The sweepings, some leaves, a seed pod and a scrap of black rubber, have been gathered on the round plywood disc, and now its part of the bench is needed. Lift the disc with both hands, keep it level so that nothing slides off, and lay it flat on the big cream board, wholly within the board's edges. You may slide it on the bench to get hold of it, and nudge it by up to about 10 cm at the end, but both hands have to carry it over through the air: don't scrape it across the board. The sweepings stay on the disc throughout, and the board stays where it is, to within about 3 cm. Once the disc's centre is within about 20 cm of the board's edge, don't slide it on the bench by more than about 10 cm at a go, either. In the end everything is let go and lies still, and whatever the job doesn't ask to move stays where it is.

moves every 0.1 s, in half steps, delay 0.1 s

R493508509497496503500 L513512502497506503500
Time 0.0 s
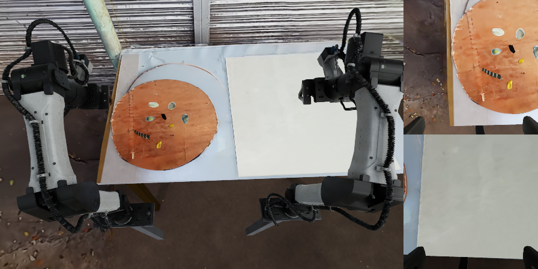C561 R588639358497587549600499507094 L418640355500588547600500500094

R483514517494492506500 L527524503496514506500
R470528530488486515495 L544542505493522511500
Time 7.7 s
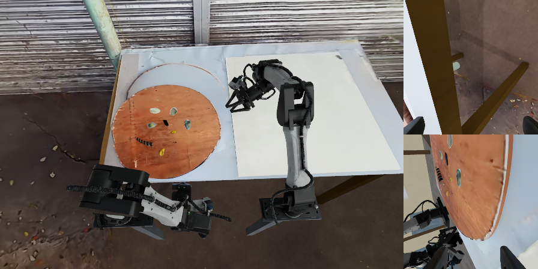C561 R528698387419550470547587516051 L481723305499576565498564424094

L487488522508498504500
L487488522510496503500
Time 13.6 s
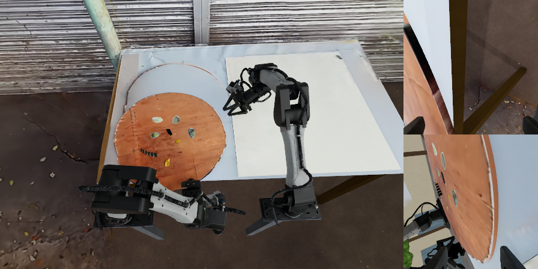C561 R526704387419549467549587510051 L491717307496575566509566426094

R510488503515498501500 L463486503511514513489
R510484505518498502500 L448498502515520514489
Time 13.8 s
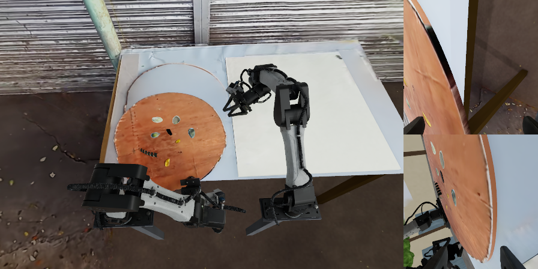C561 R526704386419549467549587510051 L491714307497574567509567426092

R511482507518498502500 L432504501523528511480
R510480509518498502500 L437506497526532508486
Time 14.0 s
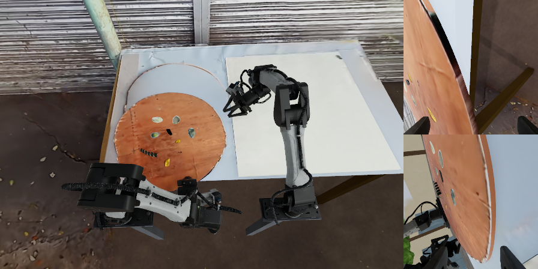C561 R526705386419549466549587510051 L486713308497571570505570429081

R510478509518500502500 L456506497524532502493
R510478509518500502500 L481504500516522498500
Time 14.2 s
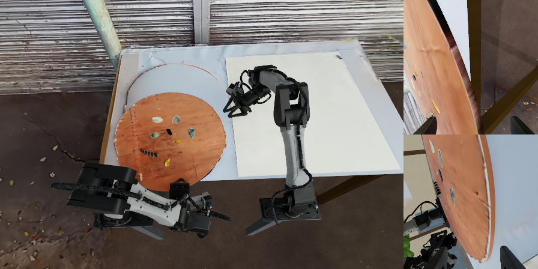C561 R526705386419549466548587510051 L480713308500567575497575433070

R510478509517500500500 L487502500513518495485
R508474512517500500500 L489504500513518495485
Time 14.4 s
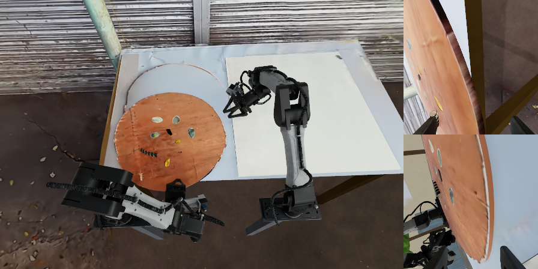C561 R527705385419549467548587511051 L478713308504564577494577437067

R507478513513500502500 L482506498514518497492
R505490507508500499500 L482506498513516500500
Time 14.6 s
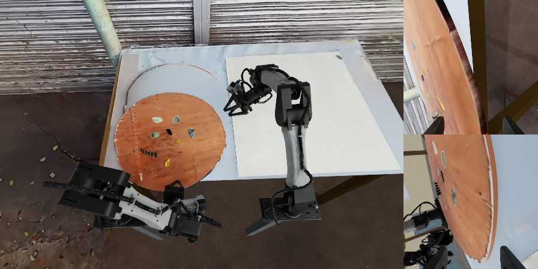C561 R527703386419550469548587515051 L476713308507561579493579439056

R502504499 L484506497510514499500
R501508497 L484506497510514499500
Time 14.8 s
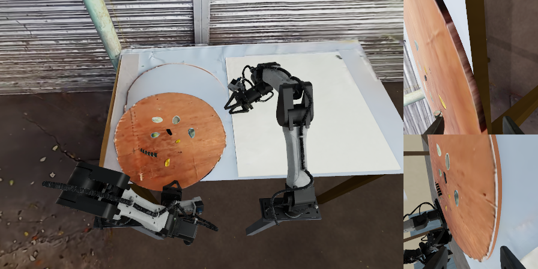C561 R527702387419550471547586517051 L475713308510559580490581442056

R501506497 L482506498509514497500
L485506499509510497500
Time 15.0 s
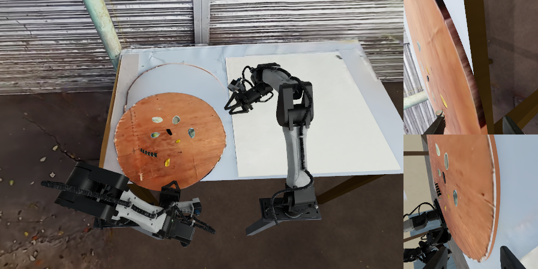C561 R527702387419550471547586517051 L474713308512557581488582444056

L491506499505506496500
L497506499502504495500
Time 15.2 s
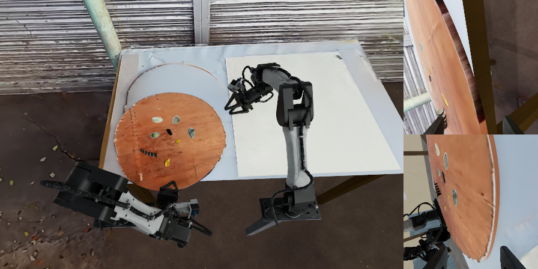C561 R528702387419551471548586517051 L473713308514555582487583446056

L496506499
L496508499
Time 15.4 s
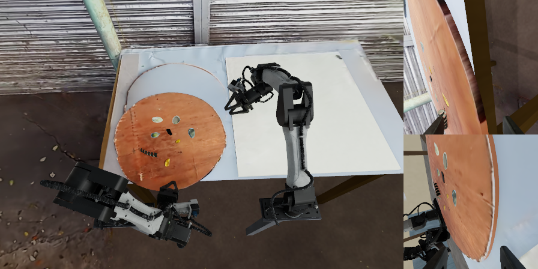C561 R528702387419551471548586517051 L473713308514555582487584447056

L494508500
L497506499
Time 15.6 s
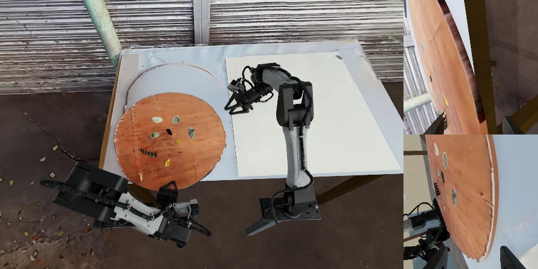C561 R528702387419551471548586517051 L473713308515555582487584447056

hold
hold
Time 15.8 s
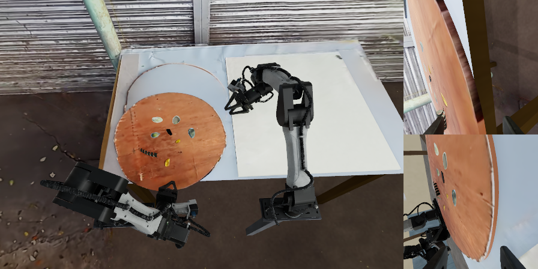C561 R528702387419551471548586517051 L472714308516554582487584447056

hold
hold
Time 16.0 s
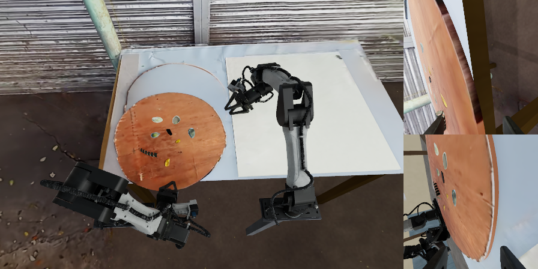C561 R528702387419551471548586517051 L473714308517554582488584447056

hold
R497504499498496501500 L495500510
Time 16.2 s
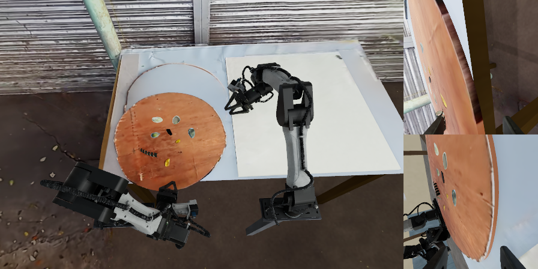C561 R528702387419551471548586517051 L473714308517554582488584447056

R497510499498494501500 L495500521
R496514499498492501500 L495500523501500502495
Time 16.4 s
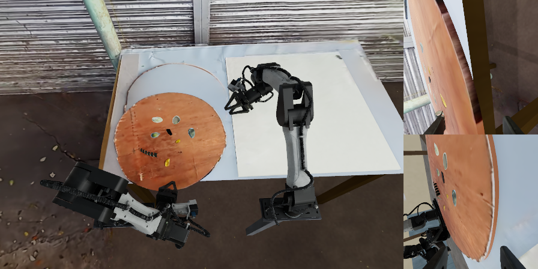C561 R528702388419551471548586518051 L472714308517554582488584447056

R497528492494490500500 L503498520501502502495
R498540488489492500500 L506488511501504502493
